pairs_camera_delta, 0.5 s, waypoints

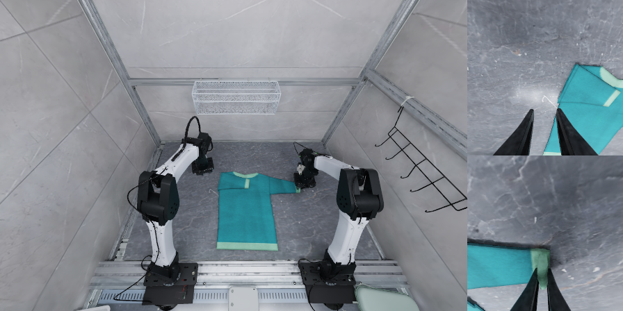R 358 175 876, -1 65 76, 99 11 -8, 11. L -143 91 826, 4 54 84, 97 -21 9, 33. Camera 799, 0 -64 -77

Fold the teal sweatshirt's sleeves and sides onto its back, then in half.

R: position x=-20 y=-48 z=-61 rotation rx=-1.4 ry=+4.9 rz=-4.8 grip=-11 | L: position x=+0 y=+0 z=+0 rotation rx=-0.1 ry=+0.0 rz=+0.1 grip=+1
